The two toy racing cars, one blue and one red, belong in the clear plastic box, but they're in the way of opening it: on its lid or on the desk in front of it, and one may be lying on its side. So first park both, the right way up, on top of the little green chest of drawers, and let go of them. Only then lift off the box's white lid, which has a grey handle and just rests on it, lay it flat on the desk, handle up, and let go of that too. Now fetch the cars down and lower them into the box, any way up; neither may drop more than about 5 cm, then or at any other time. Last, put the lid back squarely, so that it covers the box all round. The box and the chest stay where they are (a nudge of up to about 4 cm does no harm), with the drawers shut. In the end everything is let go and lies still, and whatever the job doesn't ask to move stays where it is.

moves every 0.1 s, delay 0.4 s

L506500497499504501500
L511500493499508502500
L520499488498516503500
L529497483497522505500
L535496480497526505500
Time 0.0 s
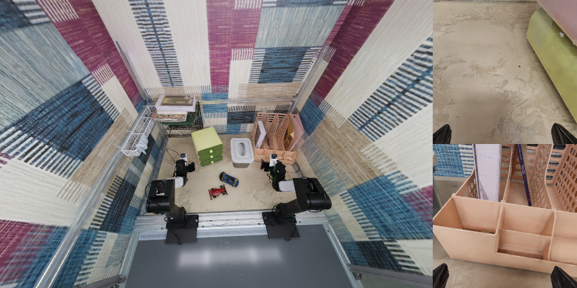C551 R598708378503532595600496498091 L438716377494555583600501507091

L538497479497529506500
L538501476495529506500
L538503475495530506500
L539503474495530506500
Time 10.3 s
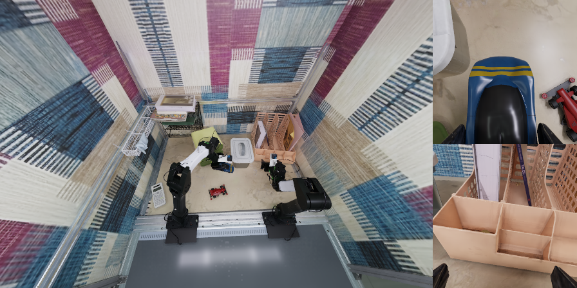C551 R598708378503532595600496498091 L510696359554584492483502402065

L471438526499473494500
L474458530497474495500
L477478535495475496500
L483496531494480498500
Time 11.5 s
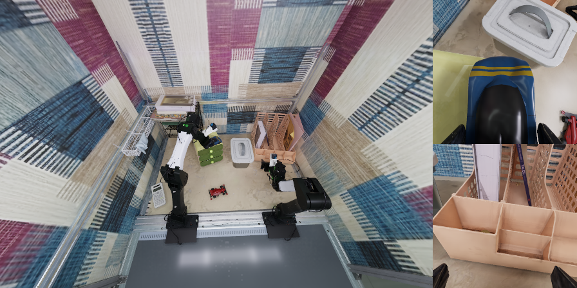C551 R598708378503532595600496498091 L490663387555579529551496414065

L498505522506495499500
L499507519506496500500
L499503517507497500500
L500501516507498500500
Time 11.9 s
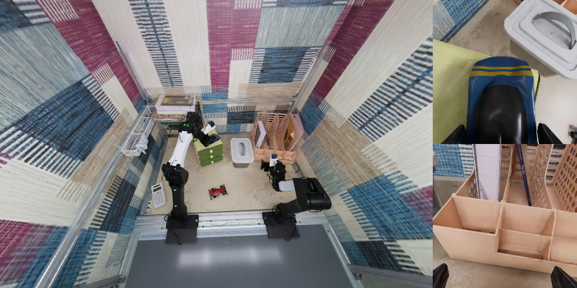C551 R598708378503532595600496498091 L489665394552578535561495421065

L500496514508498499500
L499498511507498500500
L499500510506498500500
L498501507505498500500
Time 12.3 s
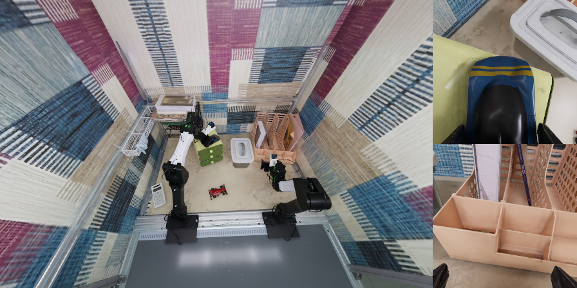C551 R598708378503532595600496498091 L489670397551578536563494423065

L497501507504498500500
L497501506503498501500
L498501506503498501518
L498501506503498501518
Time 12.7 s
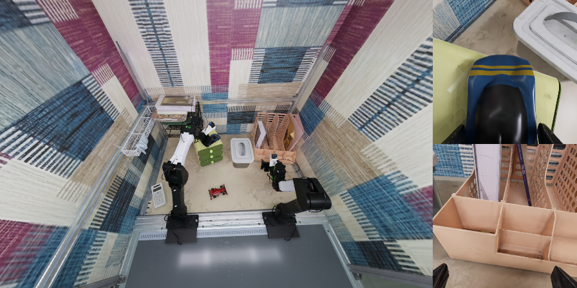C551 R598708378503532595600496498091 L489671399552577538563496423065

L497500506503498501511
L496498506503498501500
L497497505503499501500
L498498503
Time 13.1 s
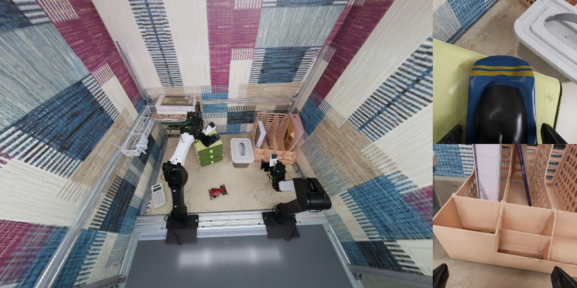C551 R598708378503532595600496498091 L489671399552576539563497423077

L499498501
hold
L499498499
L499498499
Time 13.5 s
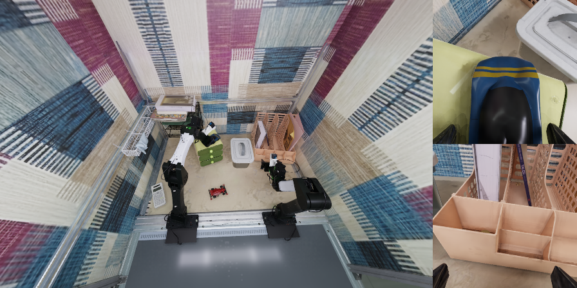C551 R598708378503532595600496498091 L489672400551576541564498423082

L500498499
L500498499
L500498499
L500498499
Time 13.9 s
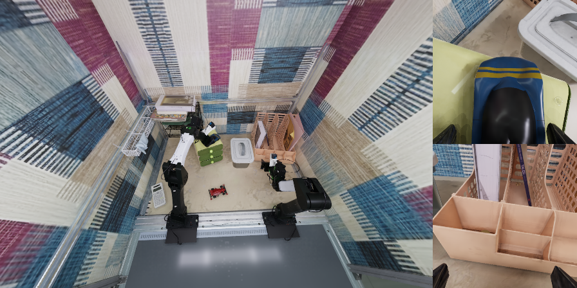C551 R598708378503532595600496498091 L489672400551576541564499423082

L500498499
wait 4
L499487499500500499500
L499474499501500498500
L501457488502501497500
L502452478501503496500
L505471465496505496496
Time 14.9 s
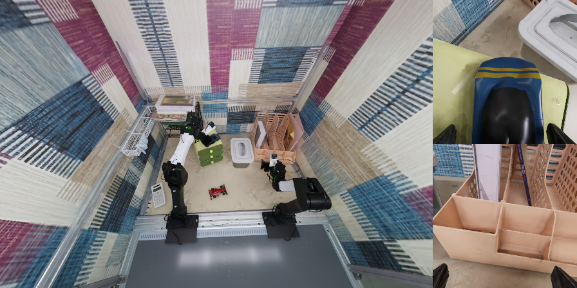C551 R598708378503532595600496498091 L489671400551576542564499423082

L507481456495507496500
L509487452495508496500
L507491465497507497500
L510504469499507496500
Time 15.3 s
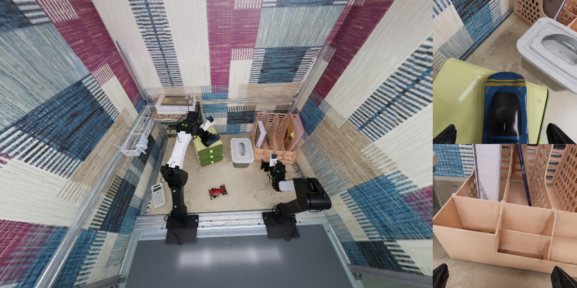C551 R598708378503532595600496498091 L488655398553571547564504423082

L511521469498508497500
L512532466498508497500
L512516481503507496500
L513512485506506495495
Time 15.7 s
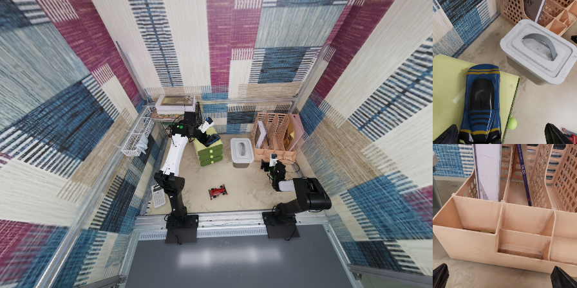C551 R598708378503532595600496498091 L489649385557570544560501420079

L513515486506506494495
L513526478504507495500
L512517485504506495500
L512516486505506495500
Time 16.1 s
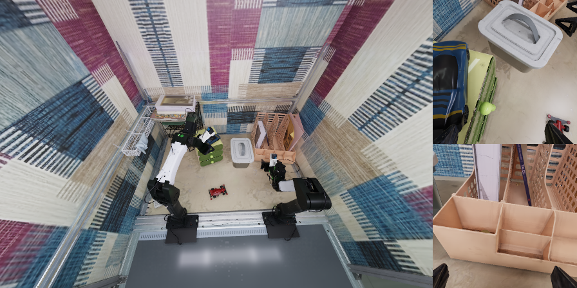C551 R598708378503532595600496498091 L490658373559572537556496417078

L512518485506507495500
L512526477504507495500
L511518483503506496500
L512516484504506495495
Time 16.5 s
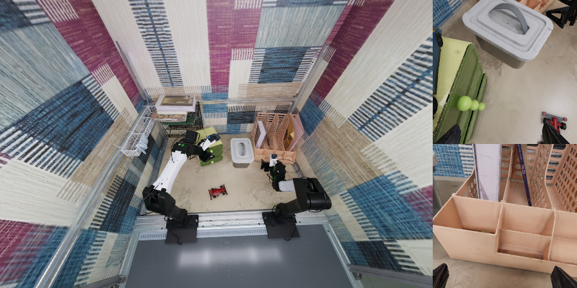C551 R598708378503532595600496498091 L491666365562570536553496415074

L512519483504506495495
L512528475503507495500
L511520482502506496500
L511518484503506495500
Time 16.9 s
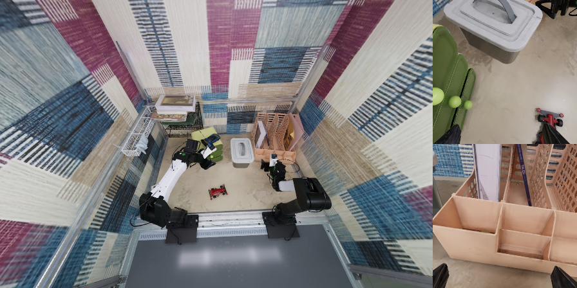C551 R598708378503532595600496498091 L493674358565568534549497413073

L511519483504506495500
L511528475503507495500
L510520481502506495500
L511518482503506495495
